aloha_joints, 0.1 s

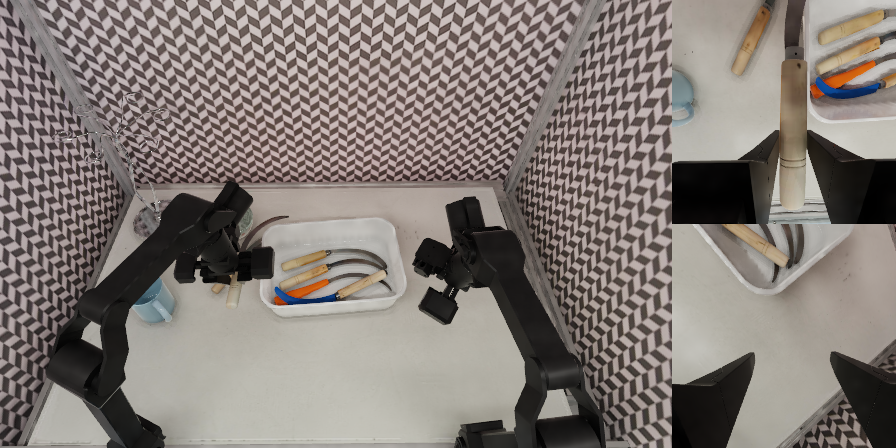R joints 6 80 74 -64 0 -51, 305 -274 183, 33 2 -94, 79 -55 27, 69. L joints -24 101 96 -79 0 -26, 316 161 176, 10 -4 -99, 3 -100 4, 20. Camera -110 -53 890, 63 0 -78, 0 -100 -1
[-0.422, 1.771, 1.680, -1.373, -0.004, -0.450, 0.24, 0.101, 1.402, 1.284, -1.112, 0.007, -0.898, 0.81]

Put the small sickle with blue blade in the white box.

[-0.433, 1.872, 1.803, -1.347, 0.051, -0.056, 0.00, 0.061, 1.376, 1.276, -1.119, -0.004, -0.905, 0.81]
